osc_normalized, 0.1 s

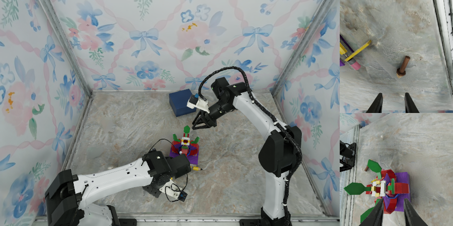R 357 -31 197, -16 73 -66, 92 -13 -37, 28. L 139 126 118, 21 12 -97, -86 49 -13, 31. Camera -119 70 881, 62 0 -78, 0 -100 0

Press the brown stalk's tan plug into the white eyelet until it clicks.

[0.000, 0.000, 0.000, 0.000, 0.000, 0.000, 0.36, -0.012, 0.009, -0.038, 0.023, 0.009, -0.048, 0.29]
